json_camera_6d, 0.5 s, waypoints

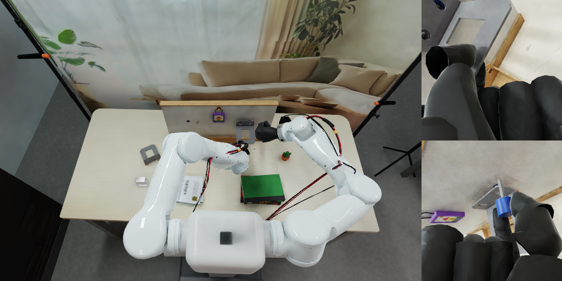R 251 -62 1246, 10 -19 98, 99 -6 -12, 14, tips -2 -141 187, -2 -162 186, -20 -127 109, -5 -129 101, 11 -124 92. L 148 0 1292, 33 -81 49, 2 53 85, 1, tips -13 134 182, -20 145 177, -34 122 110, -15 126 104, -3 128 97. Camera 1277, -2 -52 -85
{"right": {"position": [0.251, -0.062, 1.246], "rotation": [-0.080, -0.979, -0.186, 0.991, -0.059, -0.117], "gripper": 0.014, "thumb": [-0.002, -0.141, 0.187], "index": [-0.002, -0.162, 0.186], "middle": [-0.020, -0.127, 0.109], "ring": [-0.005, -0.129, 0.101], "little": [0.011, -0.124, 0.092]}, "left": {"position": [0.148, 0.000, 1.292], "rotation": [0.944, 0.270, -0.191, 0.022, 0.525, 0.851], "gripper": 0.001, "thumb": [-0.013, 0.134, 0.182], "index": [-0.020, 0.145, 0.177], "middle": [-0.034, 0.122, 0.110], "ring": [-0.015, 0.126, 0.104], "little": [-0.003, 0.128, 0.097]}}

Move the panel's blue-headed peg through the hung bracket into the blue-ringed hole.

{"right": {"position": [0.251, -0.062, 1.246], "rotation": [-0.080, -0.979, -0.186, 0.991, -0.059, -0.117], "gripper": 0.000, "thumb": [-0.002, -0.141, 0.187], "index": [-0.002, -0.162, 0.186], "middle": [-0.020, -0.127, 0.109], "ring": [-0.005, -0.129, 0.101], "little": [0.011, -0.124, 0.092]}, "left": {"position": [0.145, -0.001, 1.294], "rotation": [0.945, 0.271, -0.183, 0.013, 0.528, 0.849], "gripper": 0.000, "thumb": [-0.013, 0.134, 0.182], "index": [-0.020, 0.145, 0.177], "middle": [-0.034, 0.122, 0.110], "ring": [-0.015, 0.126, 0.104], "little": [-0.003, 0.128, 0.097]}}
